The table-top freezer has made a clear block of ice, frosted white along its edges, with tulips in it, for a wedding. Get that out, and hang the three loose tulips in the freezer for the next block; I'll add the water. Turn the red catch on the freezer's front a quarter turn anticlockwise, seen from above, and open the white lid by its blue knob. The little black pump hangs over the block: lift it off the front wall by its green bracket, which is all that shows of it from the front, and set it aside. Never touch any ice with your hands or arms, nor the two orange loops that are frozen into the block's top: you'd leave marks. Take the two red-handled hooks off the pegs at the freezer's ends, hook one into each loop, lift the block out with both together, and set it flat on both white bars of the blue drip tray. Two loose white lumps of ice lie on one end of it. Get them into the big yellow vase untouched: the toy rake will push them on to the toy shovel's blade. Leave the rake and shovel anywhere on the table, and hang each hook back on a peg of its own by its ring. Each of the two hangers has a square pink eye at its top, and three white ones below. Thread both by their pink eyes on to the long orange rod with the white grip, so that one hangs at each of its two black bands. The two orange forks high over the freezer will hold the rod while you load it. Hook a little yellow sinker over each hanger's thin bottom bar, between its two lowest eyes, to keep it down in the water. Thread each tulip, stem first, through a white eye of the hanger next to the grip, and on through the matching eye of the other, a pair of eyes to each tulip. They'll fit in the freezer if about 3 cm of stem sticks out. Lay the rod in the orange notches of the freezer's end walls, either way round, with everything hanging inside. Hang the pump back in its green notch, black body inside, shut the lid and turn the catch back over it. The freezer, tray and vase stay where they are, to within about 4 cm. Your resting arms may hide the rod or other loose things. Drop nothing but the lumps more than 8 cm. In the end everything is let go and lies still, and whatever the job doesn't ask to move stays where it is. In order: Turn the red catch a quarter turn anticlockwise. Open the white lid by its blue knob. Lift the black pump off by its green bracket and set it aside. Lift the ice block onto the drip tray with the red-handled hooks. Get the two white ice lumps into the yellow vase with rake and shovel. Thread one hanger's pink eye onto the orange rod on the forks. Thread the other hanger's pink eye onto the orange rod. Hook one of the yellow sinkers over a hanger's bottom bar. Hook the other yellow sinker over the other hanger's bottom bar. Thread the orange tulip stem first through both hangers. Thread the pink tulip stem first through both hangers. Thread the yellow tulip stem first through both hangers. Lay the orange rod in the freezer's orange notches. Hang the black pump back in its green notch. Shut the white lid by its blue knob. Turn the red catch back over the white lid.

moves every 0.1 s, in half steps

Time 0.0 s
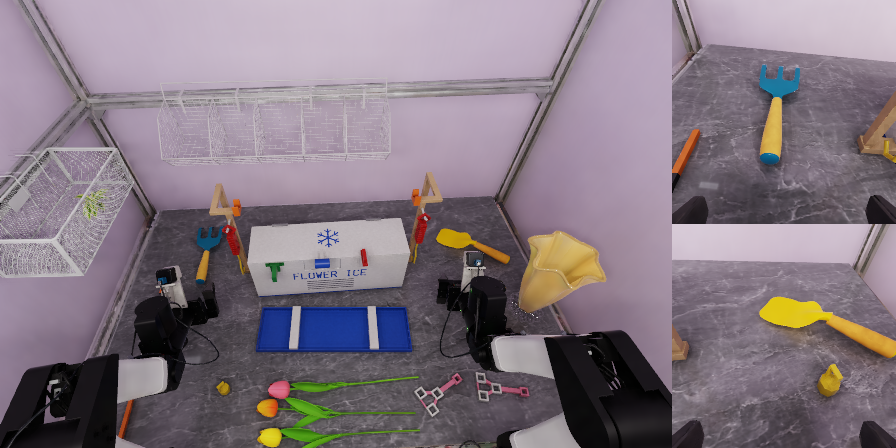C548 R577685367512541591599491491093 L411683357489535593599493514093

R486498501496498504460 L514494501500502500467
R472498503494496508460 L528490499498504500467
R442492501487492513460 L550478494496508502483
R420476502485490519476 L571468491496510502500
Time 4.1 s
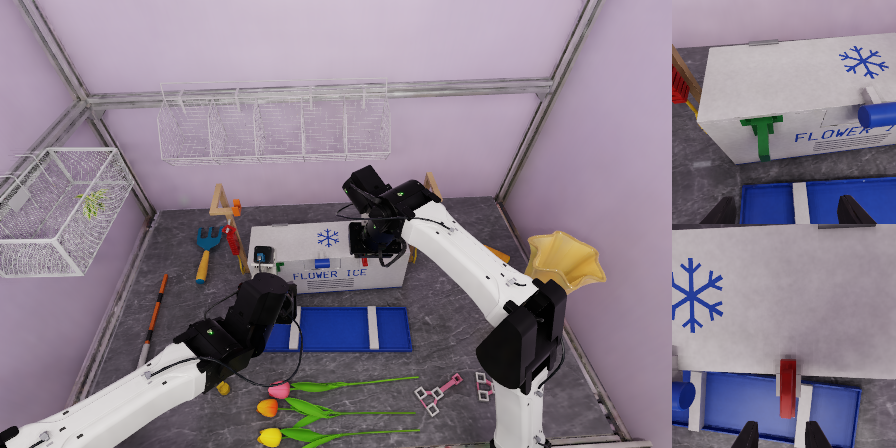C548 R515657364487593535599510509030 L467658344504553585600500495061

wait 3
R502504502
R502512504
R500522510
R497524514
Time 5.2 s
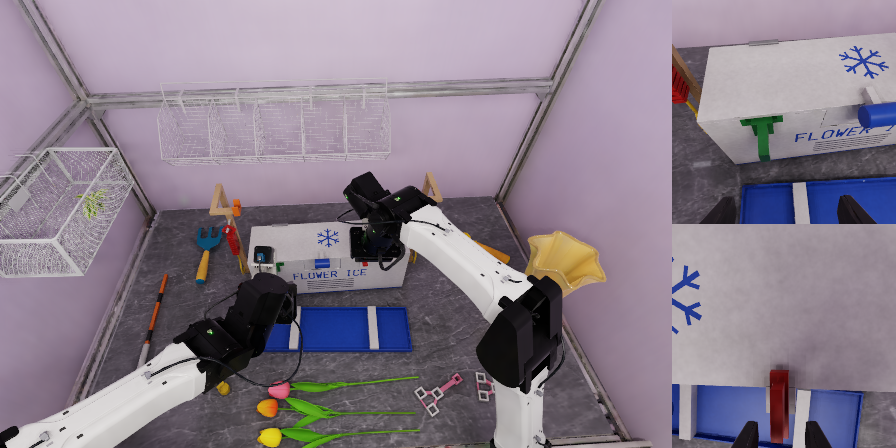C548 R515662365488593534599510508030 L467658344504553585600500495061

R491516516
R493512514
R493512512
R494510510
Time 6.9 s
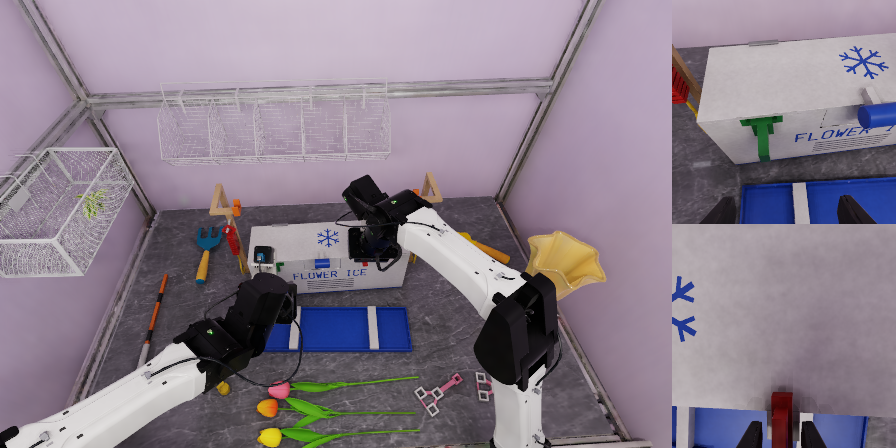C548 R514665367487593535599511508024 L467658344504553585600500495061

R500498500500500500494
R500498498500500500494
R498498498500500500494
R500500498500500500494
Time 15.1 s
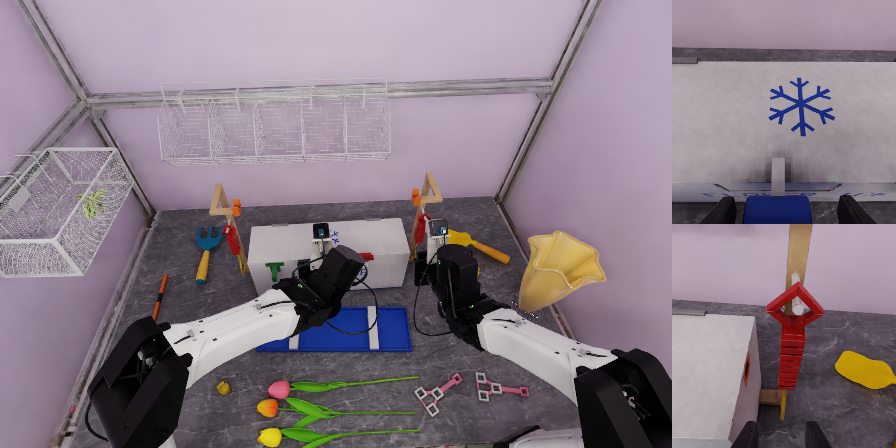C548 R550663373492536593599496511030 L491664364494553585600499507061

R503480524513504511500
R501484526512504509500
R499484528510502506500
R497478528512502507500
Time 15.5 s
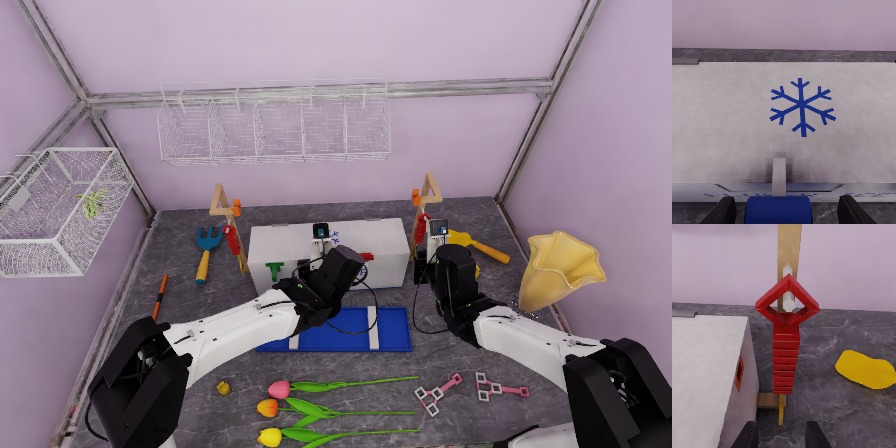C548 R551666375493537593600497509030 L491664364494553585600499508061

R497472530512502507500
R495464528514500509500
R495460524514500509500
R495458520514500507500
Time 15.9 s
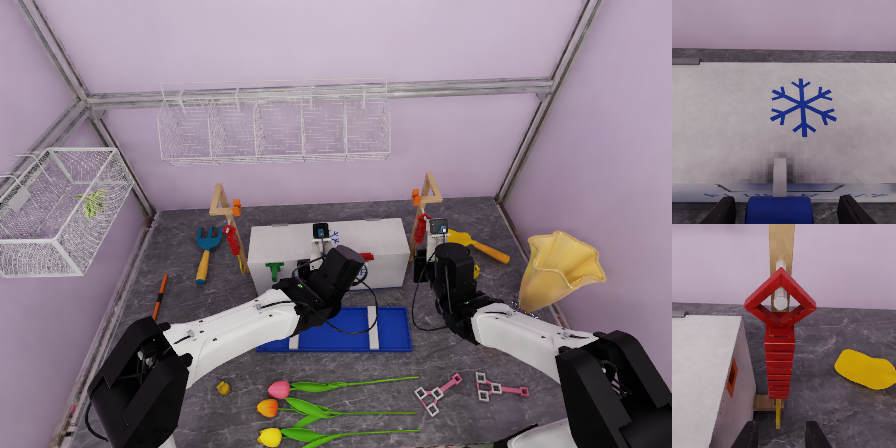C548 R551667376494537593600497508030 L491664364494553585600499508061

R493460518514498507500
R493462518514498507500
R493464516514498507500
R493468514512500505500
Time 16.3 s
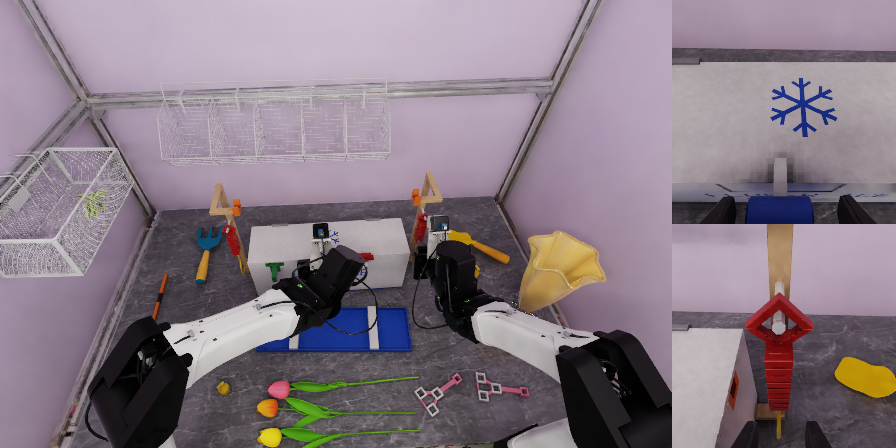C548 R551664378493533594600498508030 L491664364494553585600499508061

R494478510508500504500
R498490504
hold
R498504498
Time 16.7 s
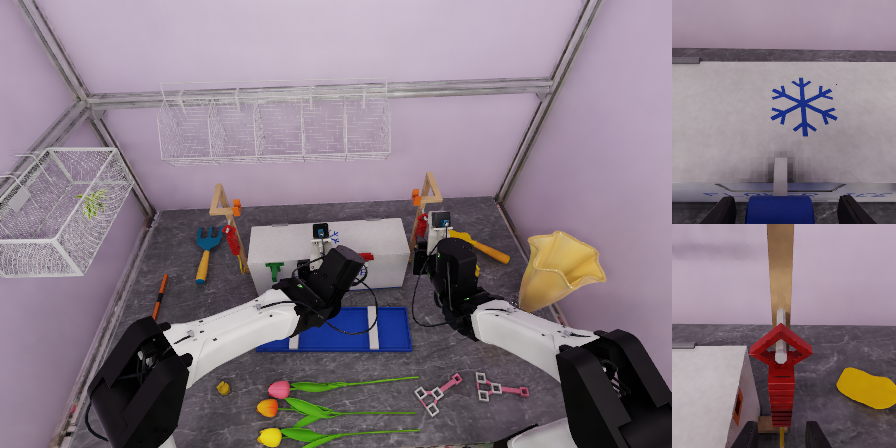C548 R551661379493530595600500507030 L491664364494553585600499508061

R498504498
R500506498
R502504498
R500506498
R500506498
R500504498
R502504500
R500504498
R500504500
R500504498
R502504500
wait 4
L500500500500500500460
L500500500500500500460
L500500500500500500460
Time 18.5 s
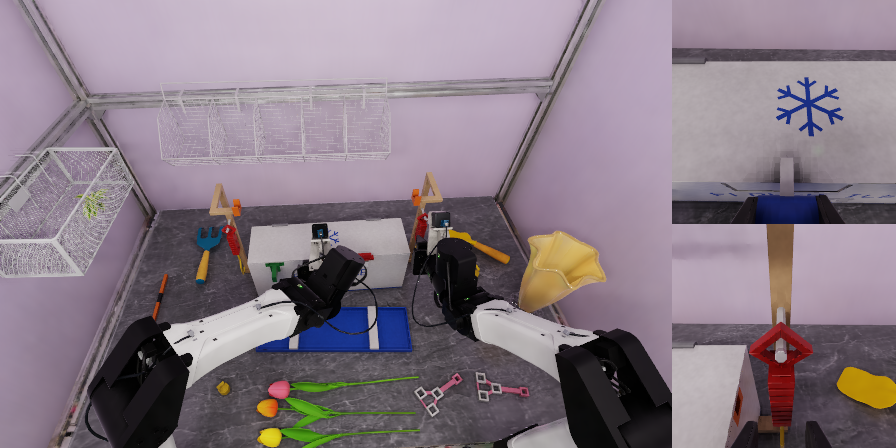C548 R551662379493530595600500507030 L490664364492553585600501509034

L508500500498504496467
L508500500498504496467
L508500498498504496467
L508500498
L508500498
L508500500
L508500500
L508492500
L506484500500504498490
L506450508502502498490
L503418516506502498490
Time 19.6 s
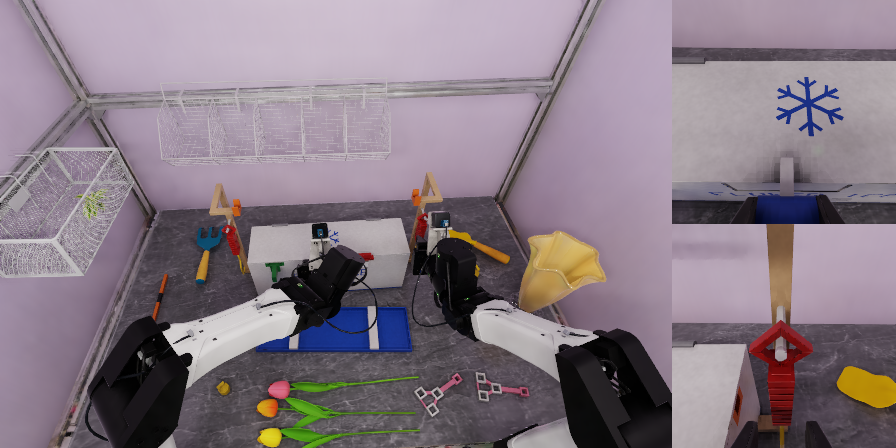C548 R551662379493531595600500507030 L490664364492554584600501509034

L502388534508502498490
L502364550514502499490
L500356574520504499490
L499362592522504499490
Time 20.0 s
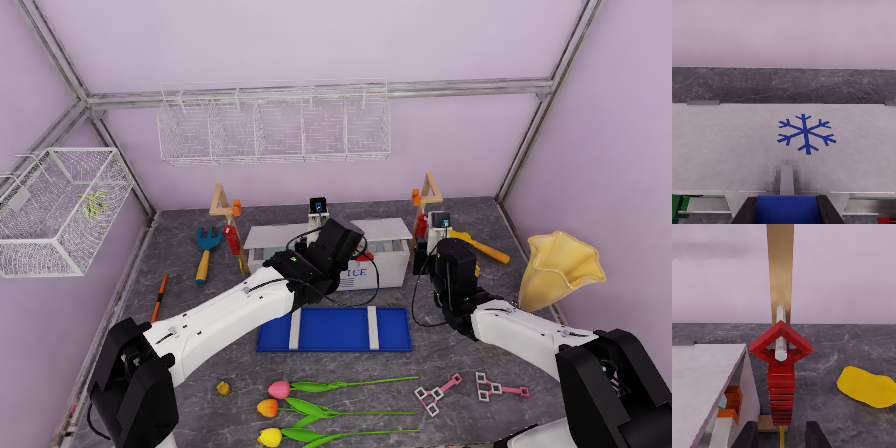C548 R551662379493531595600500507030 L489648369492552585600500509034

L499396600518504499490
L499426596514502499490
L500454576508502498490
L500470574506502498490
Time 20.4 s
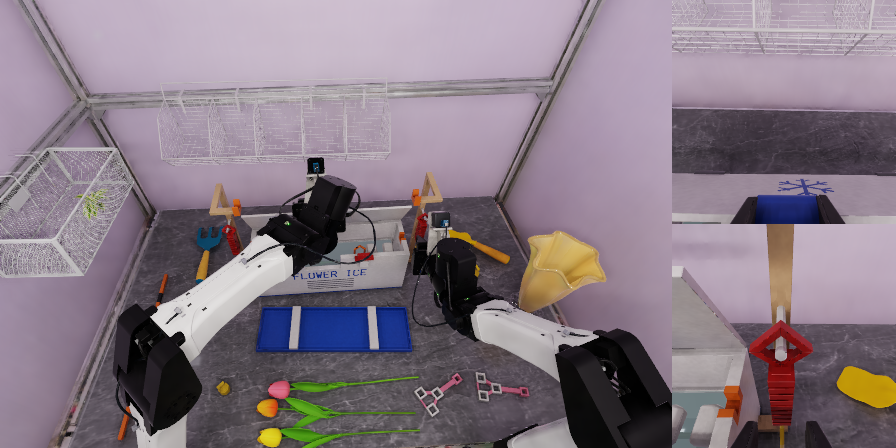C548 R551662379493531595600500507030 L488635384492546589600500509034

L502478578506504498490
L502484572504504498490
L503492566504504498490
L503498554
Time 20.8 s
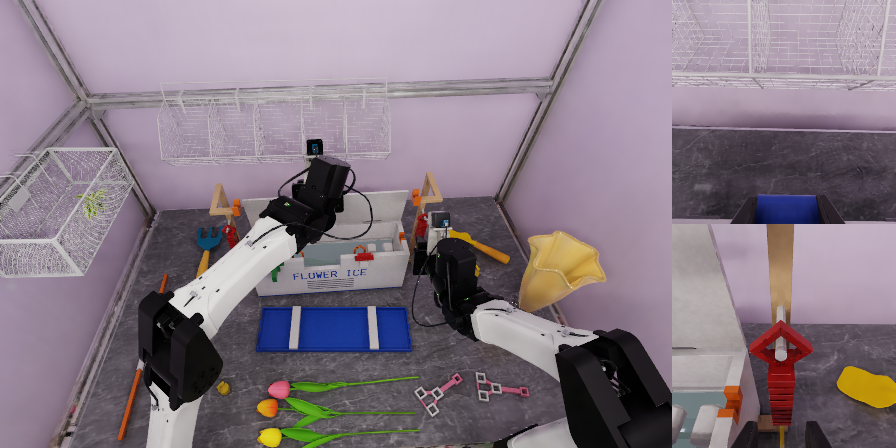C548 R551662379493531595600500507030 L487633395492543590600500509034

L504502548502502498490
L504502536
L505504528
L505506524
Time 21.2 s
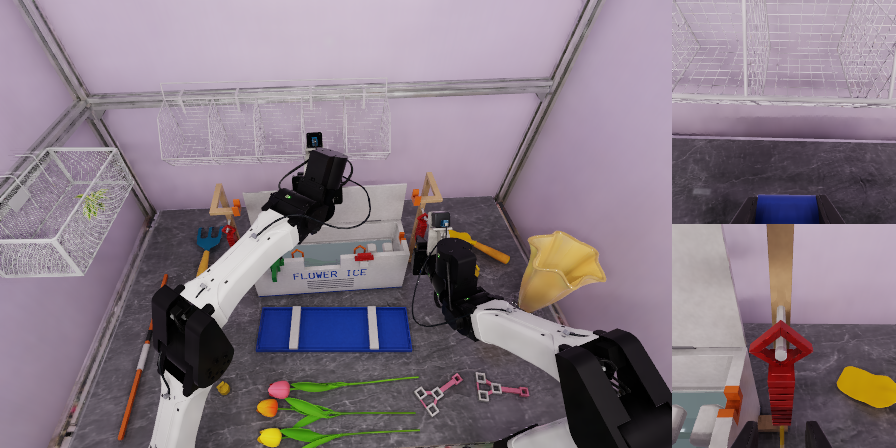C548 R551662379493531595600500507030 L487633401492542591600500509034

L505506522500502498490
L507506522
L507506518
L507506520502502498490
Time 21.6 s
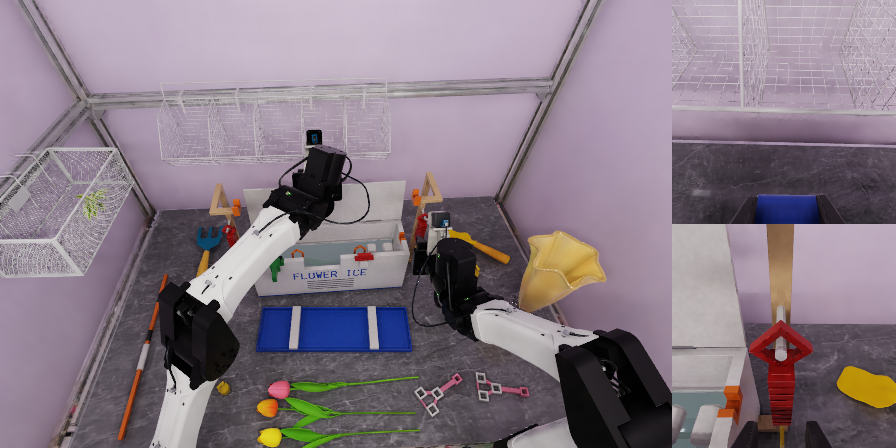C548 R551662379493531595600500507030 L486633404492541591600500509034

L507506518
L507506516
L507506514
L507504510
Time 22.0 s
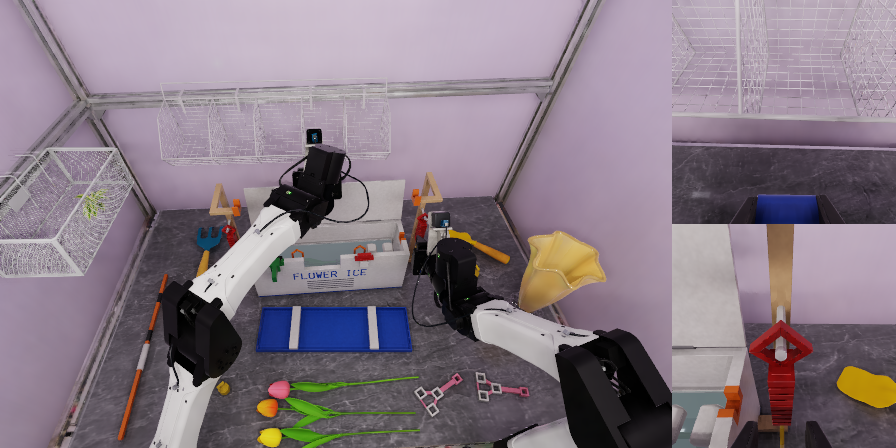C548 R551662379493531595600500507030 L486634405492541591600500509034

L508504506
L508504506
L508504506
L508504504
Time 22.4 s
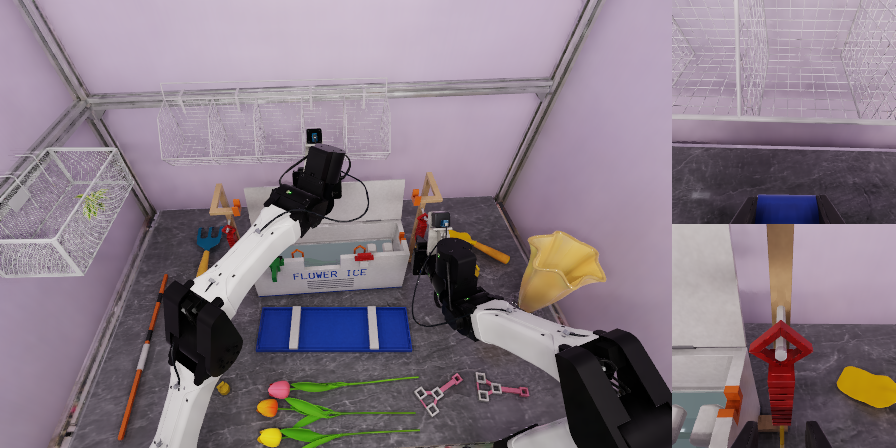C548 R551662379493531595600500507030 L486634406492541591600500509034

L508502502
L506502500
L506502500
L506502500
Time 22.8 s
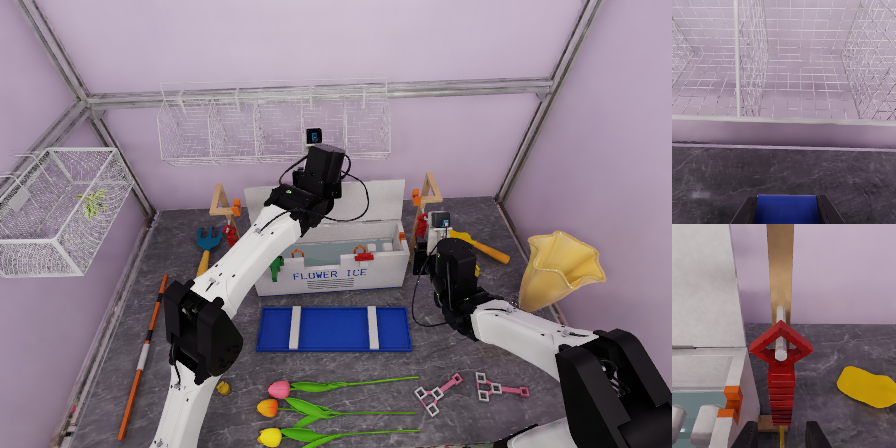C548 R551662379493531595600500507030 L486634406492541591600500509034

L506502500
L506502500
L506502500
L506502500
L506502500
L506502500
L506502500
L504502500
L504502502
hold
L504502502500502500527
L504500502500502500527
L502500502500502500524
L488492497
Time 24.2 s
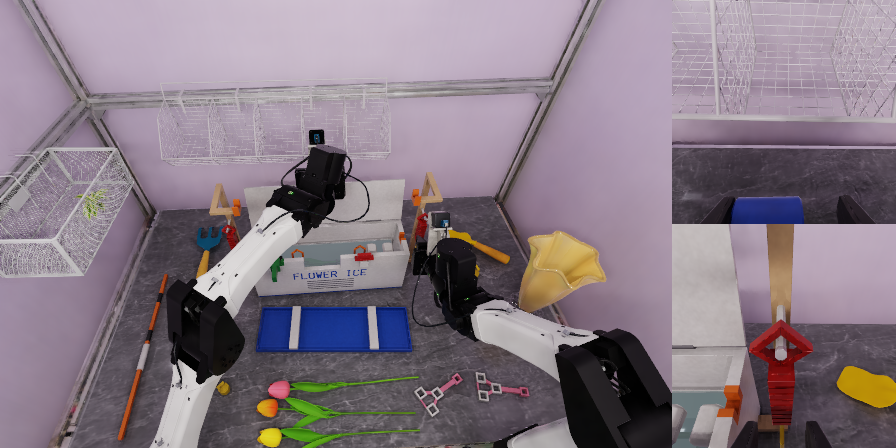C548 R551662379493531595600500507030 L489635407496541591600498506060

L488492495500494504500
L486492495500494504500
L488494495500496504500
L488494495500496504500
L490494496500496504500
L490494496
L490494496
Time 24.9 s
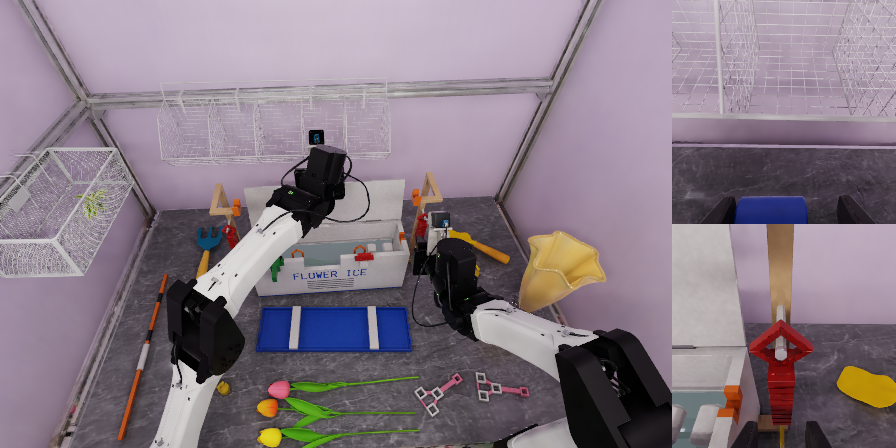C548 R551662379493531595600500507030 L488635407494541591600499507060

L494492496
L496492498
L498492498
L498492498
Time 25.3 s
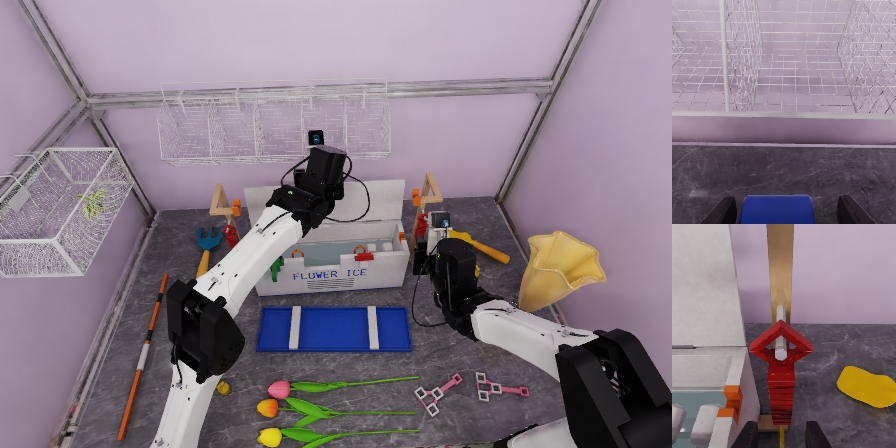C548 R551662379493531595600500507030 L487635406493542591600500507060

L500492498
L500492498
L500492498
L500492500
L500492498
L500492498
L500492500
L500492500
L500492498
L500492498
L500494500
L500494500
L500494500
L500494500
L500494500
L500494500
L500494500
L501486480502500500476
L504478462502500500476
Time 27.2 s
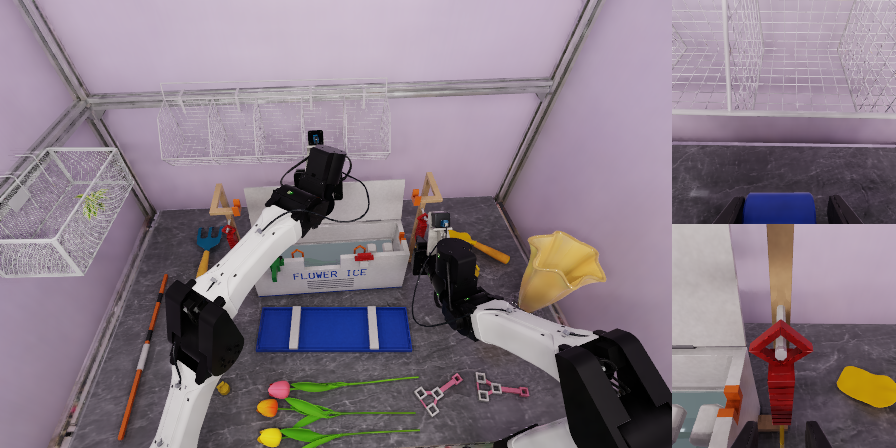C548 R551662379493531595600500507030 L487635405493542590600500508043

L501468438500502498488
L500458426502504496500
L498462422502504494500
L488488423496504494500
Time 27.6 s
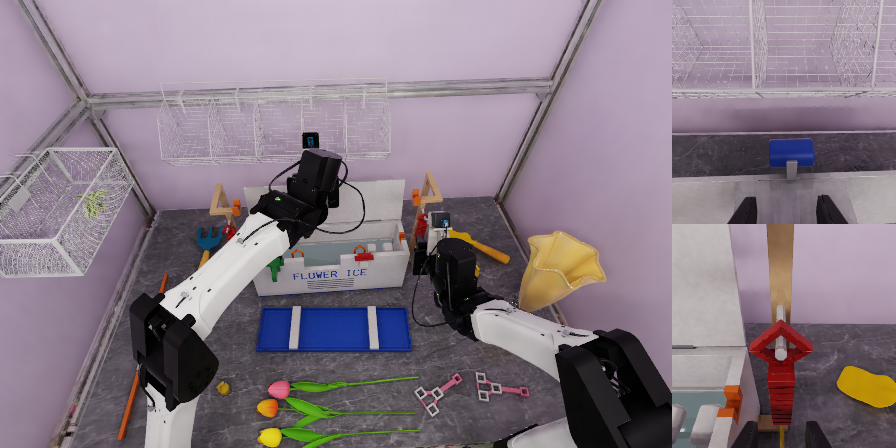C548 R551662379493531595600500507030 L486628392496543590600500504037

L480514429488504491500
L475538435482504493500
L477554437476504493500
L477568435472504495500
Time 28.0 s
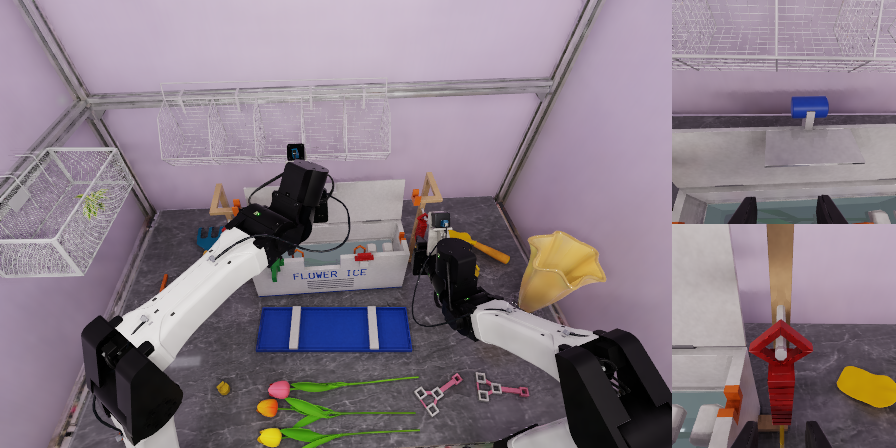C548 R551662379493531595600500507030 L481629381499548588600497503037

L473576433468502496500
L484564453474502499500
L480564455474500499500
L474572453472498499500
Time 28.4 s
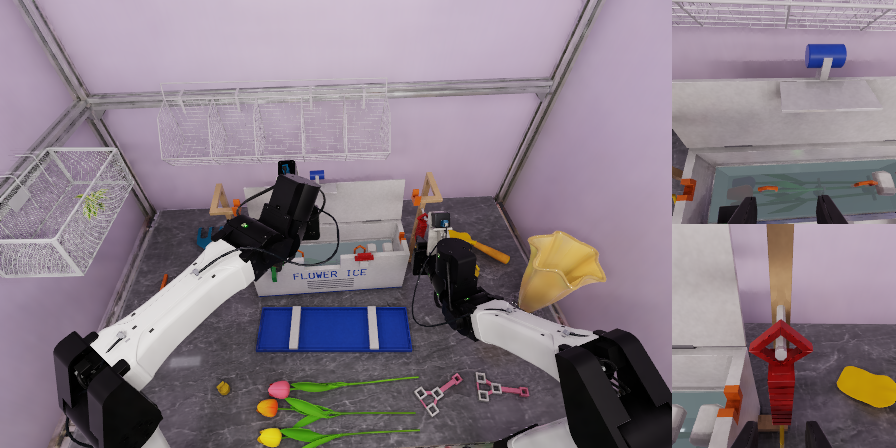C548 R551662379493531595600500507030 L478635372501557582600496502037

L465586440466498500500
L459588438464496500500
L455588442464496502500
L453590442464496502500
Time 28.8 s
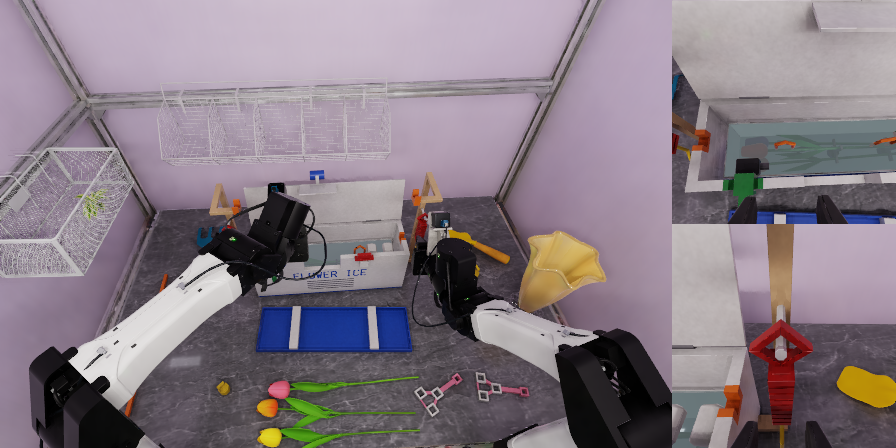C548 R551662379493531595600500507030 L472645363499567574600497504037

L468572458472496503500
L472568461474496501500
L476564465476496501500
L470566462476496503500
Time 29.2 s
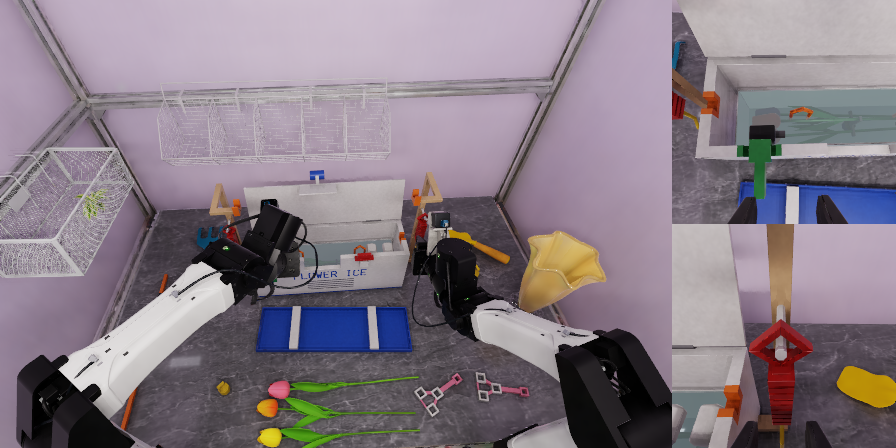C548 R551662379493531595600500507030 L468652357498574567600498505037

L472560467476496503500
L475554471480496501500
L481544477482496501500
L485542487486496501500
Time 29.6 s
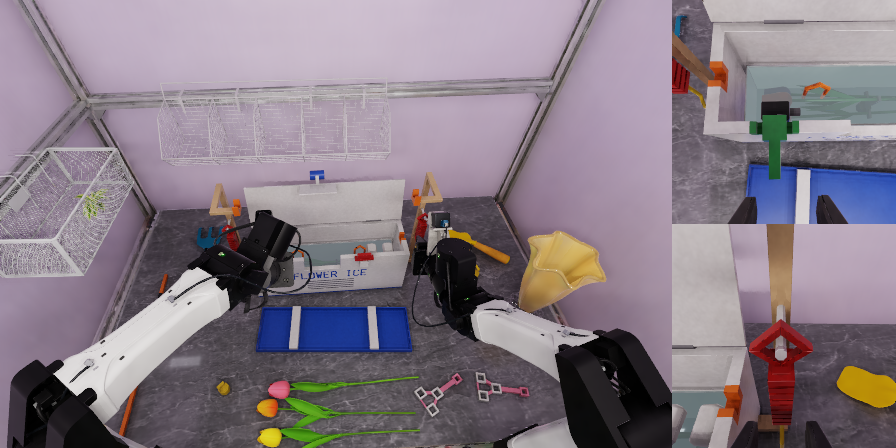C548 R551662379493531595600500507030 L465657354497578562600498506037

L490540496488496501500
L490544500490498501500
L492544504490498501500
L494544508492498502500
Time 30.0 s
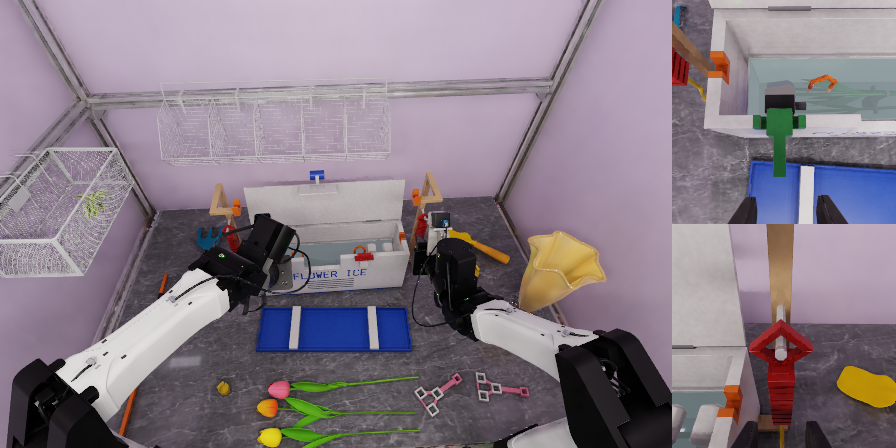C548 R551662379493531595600500507030 L464659353497579561600499507037

L495542512492498502500
L496540510492498502500
L496540506492498502500
L498540504490500501500
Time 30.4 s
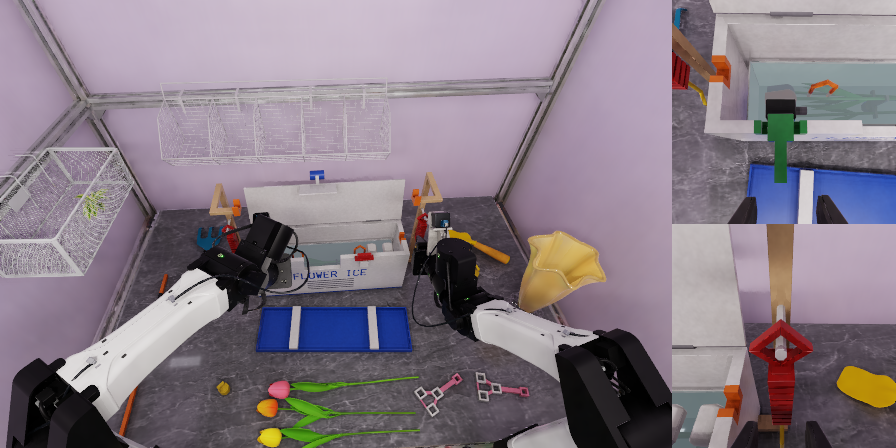C548 R551662379493531595600500507030 L463659354497579561600497508037

L498540504490500503500
L498538504490500503500
L498538504490498503500
L498534504492500504500
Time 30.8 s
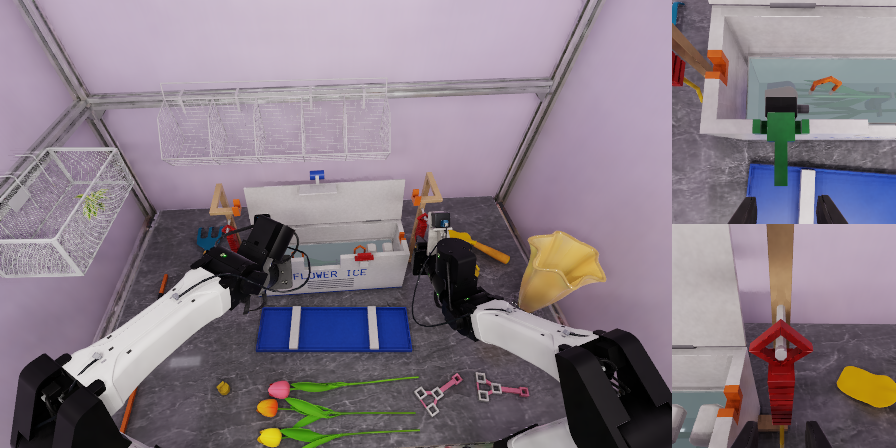C548 R551662379493531595600500507030 L463662354497580560600498508037

L498524500494500502500
L498510500
hold
hold
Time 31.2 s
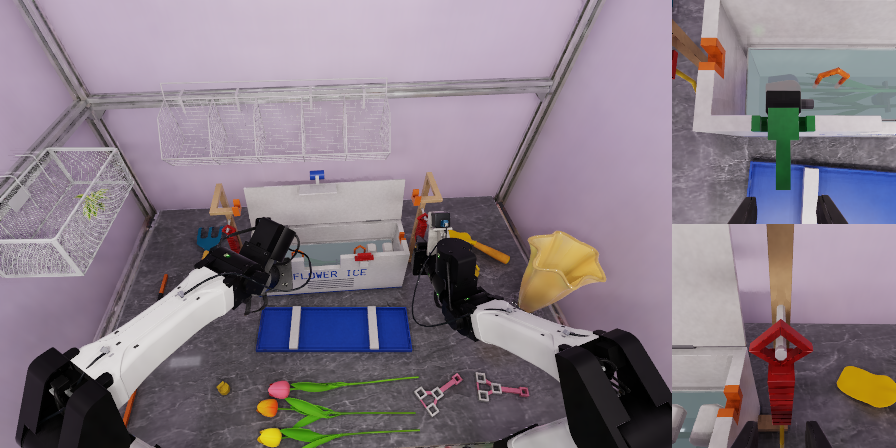C548 R551662379493531595600500507030 L463664354496581558600499508037

hold
L500506506
L497512512
L497522518
L495528520
L497528518
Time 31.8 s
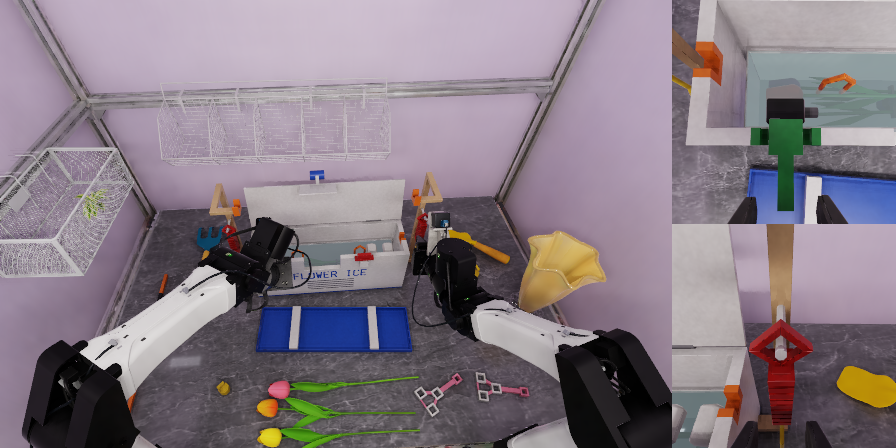C548 R551662379493531595600500507030 L462667357496582558600499508037

L499518514
L499514512
L500512510
L500516510
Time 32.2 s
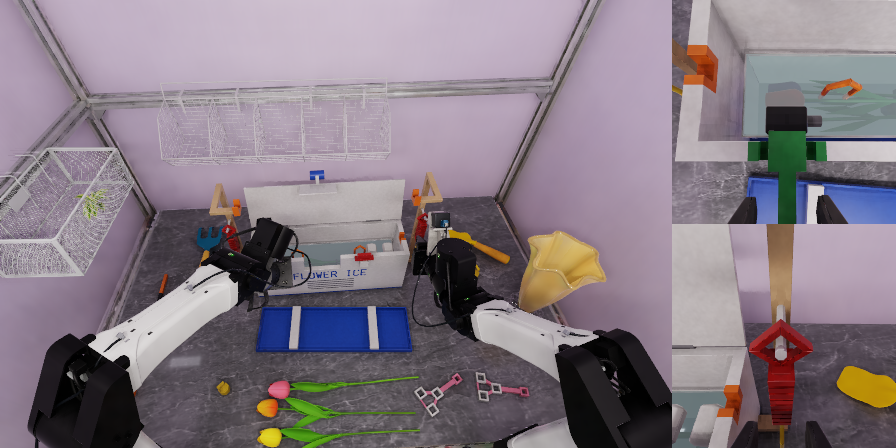C548 R551662379493531595600500507030 L462669359496581558600499508037

L500516508
L500516508
L500516508
L500512506
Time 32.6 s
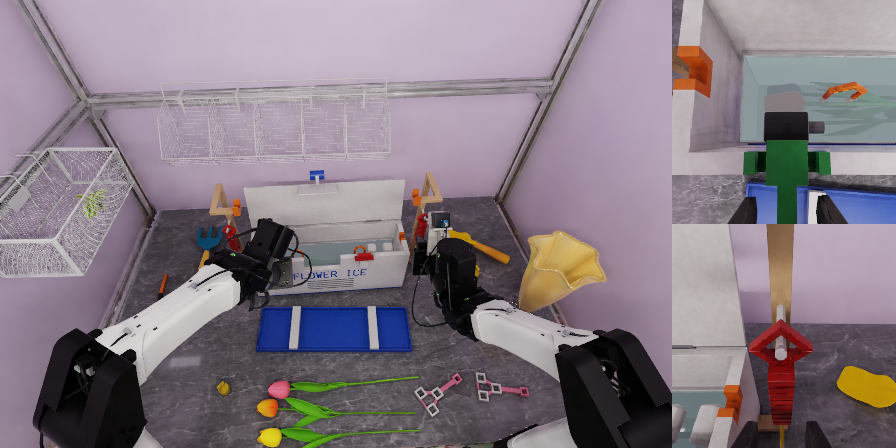C548 R551662379493531595600500507030 L462671360496581558600499508037

L500508504
L500506500
hold
L500504500
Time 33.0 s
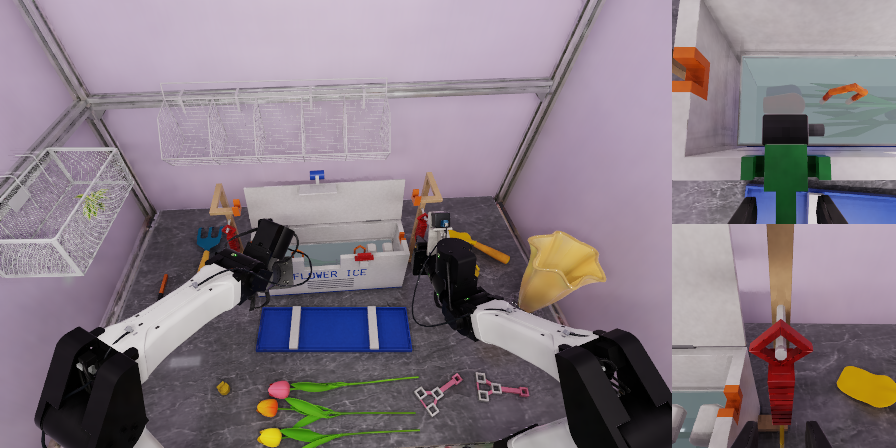C548 R551662379493531595600500507030 L462671361497581558600499508037

L500504498
L498504498
hold
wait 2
L500500500500500502464
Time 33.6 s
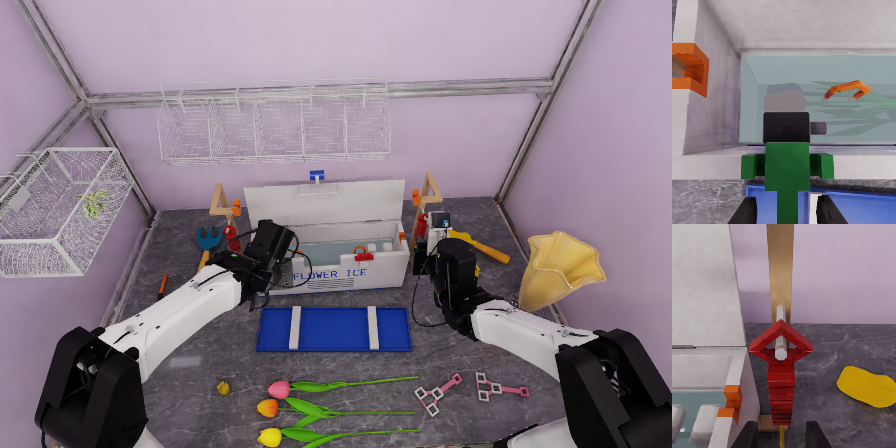C548 R551662379493531595600500507030 L462672360496581558600499508026

L500500500500500502464
L500500500500500500486
L500498500500500500492
L500498500500500500492
L500498500500500500492
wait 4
L500496502
L500494502
L500486504
L500478504
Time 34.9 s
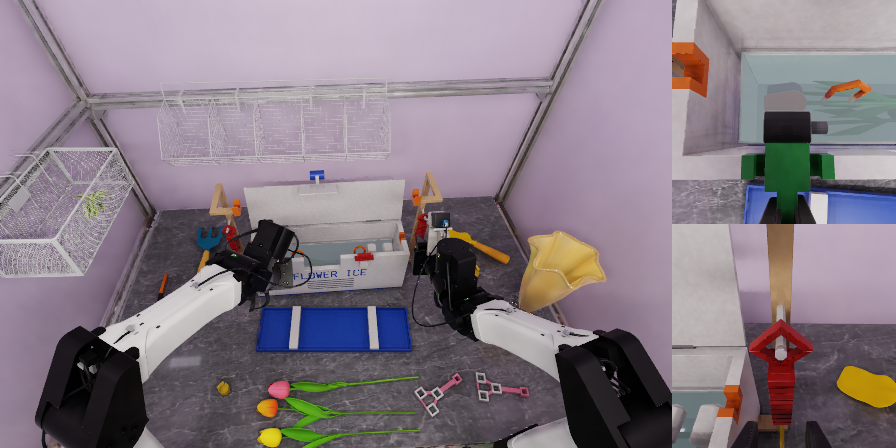C548 R551662379493531595600500507030 L462672360496582557600499508010

L500470506
L500464508
L500462508
L500464506
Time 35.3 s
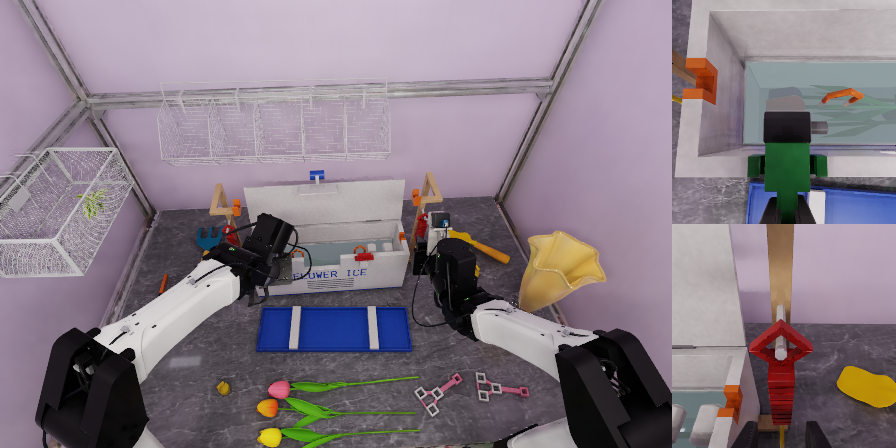C548 R551662379493531595600500507030 L462668361496582557600499508010

L500462510
L499458514
L499452514
L500448510
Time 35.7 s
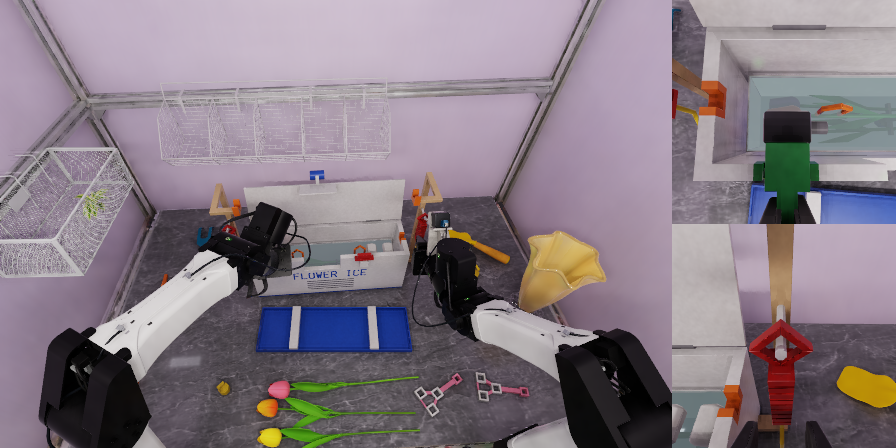C548 R551662379493531595600500507030 L462662363496581558600499508010

L498454502
L498462498
L498478496
L498488496
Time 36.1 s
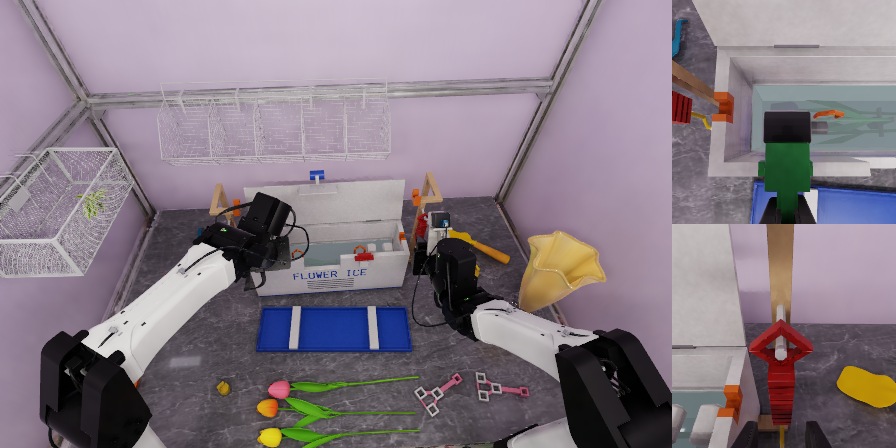C548 R551662379493531595600500507030 L462658363496581558600499508010

L500492500
L500492502
L502490502
L502488504
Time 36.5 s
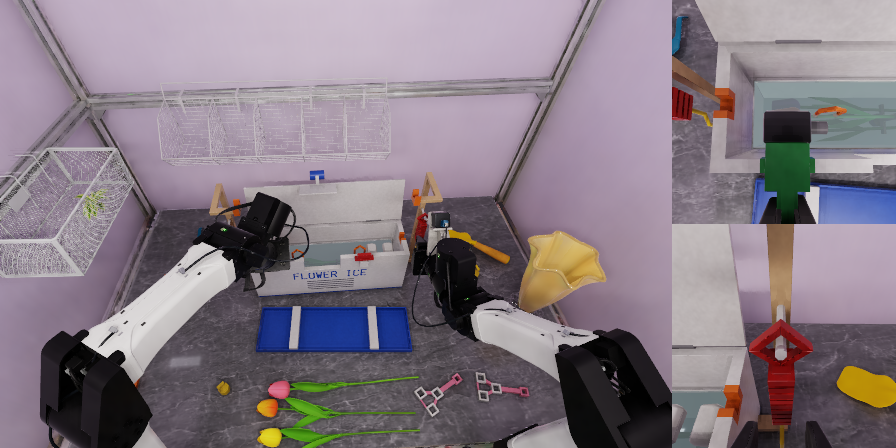C548 R551662379493531595600500507030 L462658362496582557600500508010

L502488504
L502492504
hold
hold
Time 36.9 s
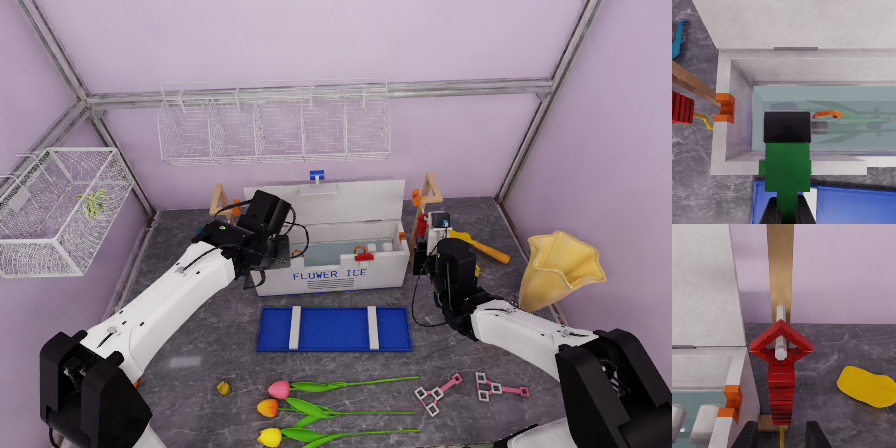C548 R551662379493531595600500507030 L462656363496582558600499508010

hold
L500500490
L501498478
L502492452
L504490424498500502492
L491484403504500504492
L483480397510502506492
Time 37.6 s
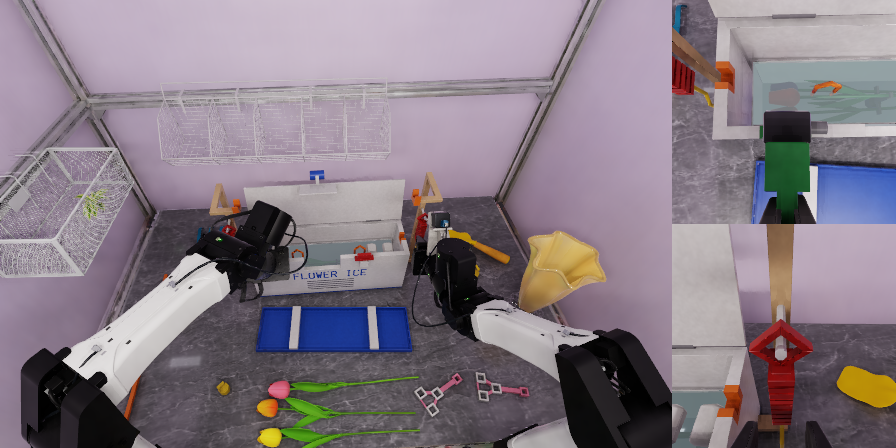C548 R551662379493531595600500507030 L462656353497582557600500505010

L478484423512500505492
L459498440516502509492
L449512447517504511492
L441522443519508513492
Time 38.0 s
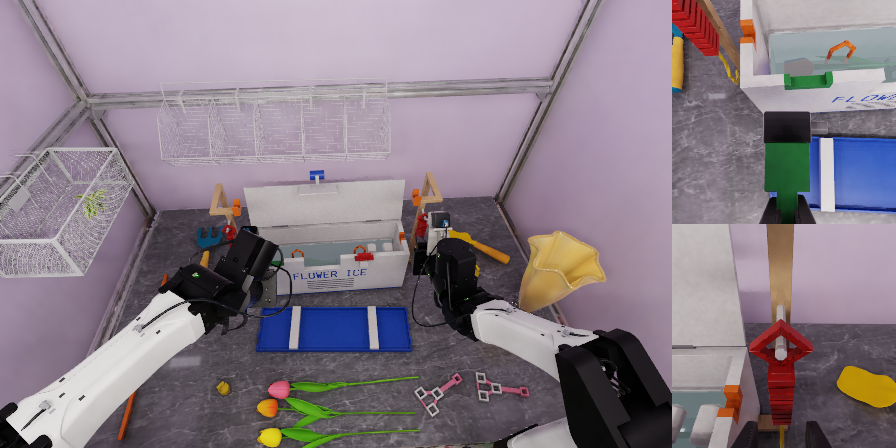C548 R551662379493531595600500507030 L458657343496580559600502503010

L438520457520512509492
L433520475520514503492
L431530485516514499492
L460524490512516497492
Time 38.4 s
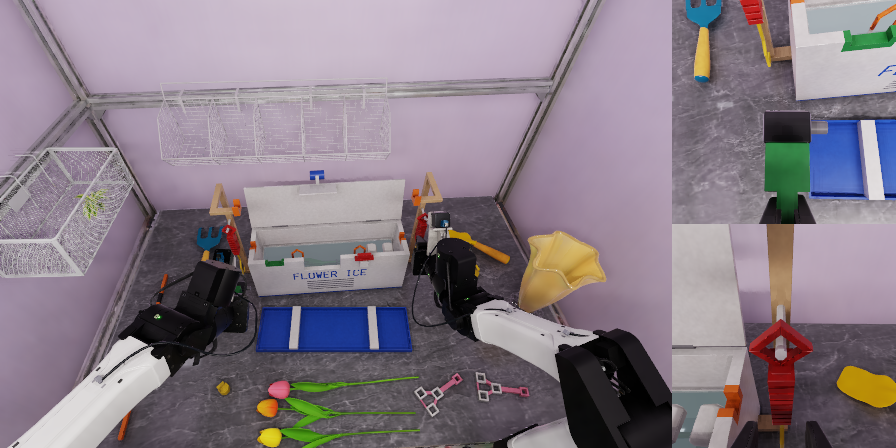C548 R551662379493531595600500507030 L443664335495577563600506500010

L472528501510522493492
L473534511513526489492
L461546512513524489492
L465548522515526489492
